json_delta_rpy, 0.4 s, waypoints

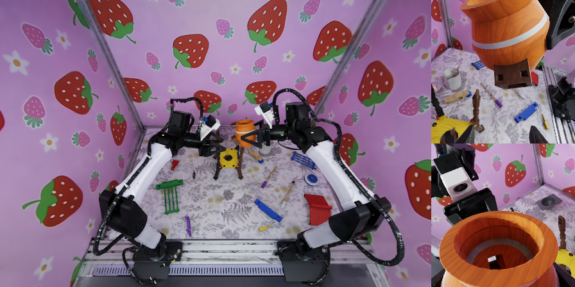R 332 -60 393, 22 94 -28, 86 -32 -40, 84. L 317 35 346, 8 -95 -32, -98 -14 17, 51. Camera -124 55 882, 64 0 -77, 0 -100 -1

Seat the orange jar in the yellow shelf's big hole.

{"right": {"position": {"x": 0.0, "y": 3.5, "z": -13.8}, "rotation": {"roll": -3.5, "pitch": -15.2, "yaw": 3.5}, "grip": 0.46}, "left": {"position": {"x": -1.7, "y": -3.3, "z": 6.9}, "rotation": {"roll": -1.3, "pitch": -0.6, "yaw": -1.4}}}
